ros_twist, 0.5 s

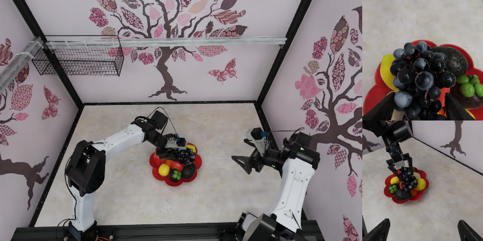R 236 -286 274, 58 68 -44, 75 -66 -2, 92. L 317 -47 114, -11 -66 -74, -96 26 -9, 64. Camera -126 -54 888, 64 -1 -77, -2 -100 0

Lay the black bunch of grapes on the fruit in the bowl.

right_twist: {linear: {x: 0.000, y: 0.000, z: 0.000}, angular: {x: 0.00, y: 0.00, z: 0.00}}
right_gripper: {position: 0.093}
left_twist: {linear: {x: 0.000, y: 0.000, z: 0.000}, angular: {x: 0.01, y: 0.00, z: 0.01}}
left_gripper: {position: 0.054}
